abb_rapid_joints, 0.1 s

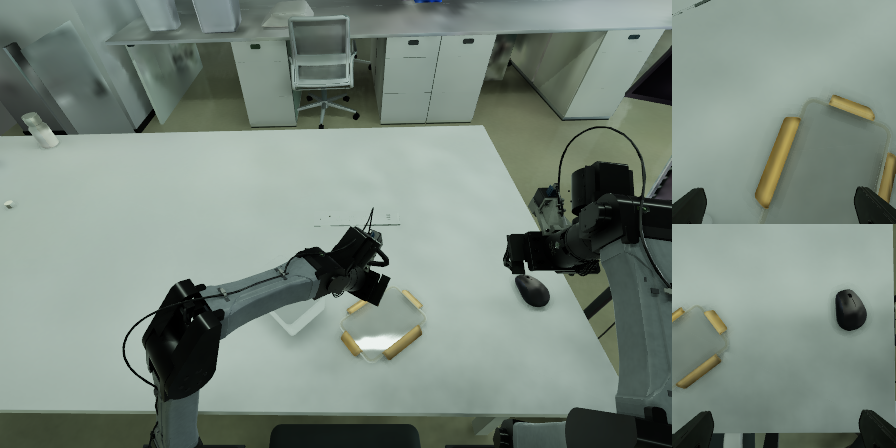R joints -13 78 98 -84 -5 -11, 279 -359 304, 44 -1 -90, -1 -100 0, 92. L joints -48 112 89 -32 -8 -13, 356 -53 135, 49 -34 -80, -54 -84 2, 92. Camera -106 -6 817, 69 2 -72, 1 -100 -3
T_ROB_R: MoveAbsJ [-12.7,78.2,98.1,-83.9,-5.1,-10.8], vmax, fine, tool0;
T_ROB_R: g_MoveTo 92.2;
T_ROB_L: MoveAbsJ [-48.2,111.8,89.4,-31.6,-8.3,-13.1], vmax, fine, tool0;
T_ROB_L: g_MoveTo 92.2;

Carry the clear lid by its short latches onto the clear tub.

T_ROB_L: MoveAbsJ [-49.8,116.8,93.7,-28.3,-6.6,-10.1], vmax, fine, tool0;
